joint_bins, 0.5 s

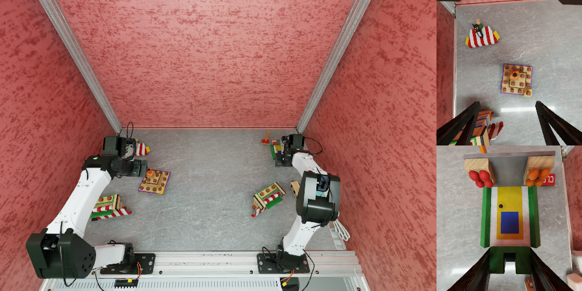R joints -11 105 72 -26 -2 -10, 445 -380 78, 52 -7 -85, -1 -100 7, 53. L joints 0 76 69 -53 0 3, 324 305 191, 50 1 -87, -5 -100 -3, 89. Camera -122 -36 893, 63 -1 -77, -1 -100 1

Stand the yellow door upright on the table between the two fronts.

164 134 149 93 159 93 107 128 128 128 128 128 128 248
